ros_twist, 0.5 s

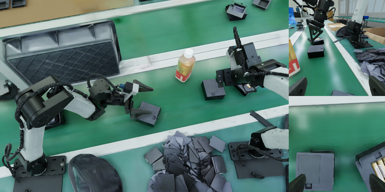R 284 -356 94, 45 1 -89, 8 -100 2, 94. L 195 -21 120, -15 -99 -1, -99 15 1, 93. Camera -148 7 884, 43 -1 -90, -7 -100 -2

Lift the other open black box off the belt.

right_twist: {linear: {x: 0.012, y: -0.107, z: 0.020}, angular: {x: -0.03, y: 0.17, z: 0.27}}
right_gripper: {position: 0.054}
left_twist: {linear: {x: 0.000, y: 0.000, z: 0.000}, angular: {x: 0.00, y: 0.00, z: 0.00}}
left_gripper: {position: 0.094}
